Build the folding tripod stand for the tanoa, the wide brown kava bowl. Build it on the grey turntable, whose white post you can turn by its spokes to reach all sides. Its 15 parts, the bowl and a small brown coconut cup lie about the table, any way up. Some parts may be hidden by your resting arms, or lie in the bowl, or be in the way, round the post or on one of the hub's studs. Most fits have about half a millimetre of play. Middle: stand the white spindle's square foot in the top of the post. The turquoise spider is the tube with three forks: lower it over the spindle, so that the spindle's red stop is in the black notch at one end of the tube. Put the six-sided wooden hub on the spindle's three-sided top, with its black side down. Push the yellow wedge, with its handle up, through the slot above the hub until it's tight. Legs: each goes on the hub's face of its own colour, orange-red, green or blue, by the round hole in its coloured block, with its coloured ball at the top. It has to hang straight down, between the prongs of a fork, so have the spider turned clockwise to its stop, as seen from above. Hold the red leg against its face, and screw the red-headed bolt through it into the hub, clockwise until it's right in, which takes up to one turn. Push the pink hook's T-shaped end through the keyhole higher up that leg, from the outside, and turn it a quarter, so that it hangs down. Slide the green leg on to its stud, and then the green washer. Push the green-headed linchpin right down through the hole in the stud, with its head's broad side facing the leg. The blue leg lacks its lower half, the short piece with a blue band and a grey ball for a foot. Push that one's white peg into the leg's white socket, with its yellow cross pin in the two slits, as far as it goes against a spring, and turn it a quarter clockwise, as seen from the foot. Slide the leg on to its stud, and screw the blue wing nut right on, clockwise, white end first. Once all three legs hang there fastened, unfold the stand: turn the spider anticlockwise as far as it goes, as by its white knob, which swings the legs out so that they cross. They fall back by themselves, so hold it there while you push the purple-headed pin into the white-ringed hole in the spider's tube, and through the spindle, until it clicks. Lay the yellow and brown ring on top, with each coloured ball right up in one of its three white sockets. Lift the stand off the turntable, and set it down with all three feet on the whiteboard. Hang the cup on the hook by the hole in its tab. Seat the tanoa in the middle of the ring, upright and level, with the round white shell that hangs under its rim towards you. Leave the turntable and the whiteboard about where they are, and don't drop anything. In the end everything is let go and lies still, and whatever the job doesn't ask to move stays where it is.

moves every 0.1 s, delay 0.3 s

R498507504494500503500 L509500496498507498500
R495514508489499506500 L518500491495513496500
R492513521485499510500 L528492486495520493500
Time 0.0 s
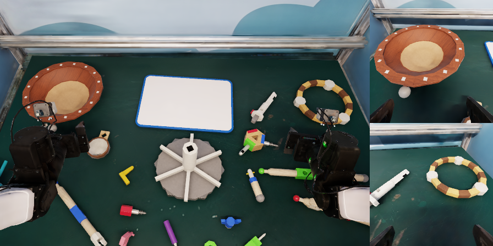C557 R589658346518544588598493483096 L421652346486540590599502514097

R489512530483499512500 L533483482497524492500
R487510533482500514500 L535478481498527492500
R487511530481501514500 L536478480499528492500
R488512525480501514500 L537477481499528492500
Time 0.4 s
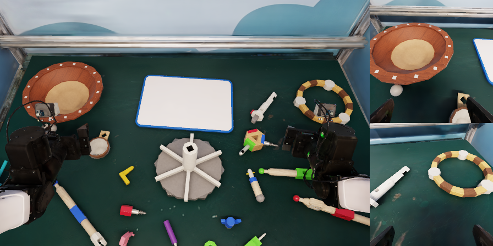C557 R588660350516552584599496484096 L425651344498543590600497503097

R487513522479502514500 L537472482501528492500
R486511519479502514500 L535466485503527492500
R486510517478503514500 L533462486505526492500
R485509512478503514460 L531463486505524493500
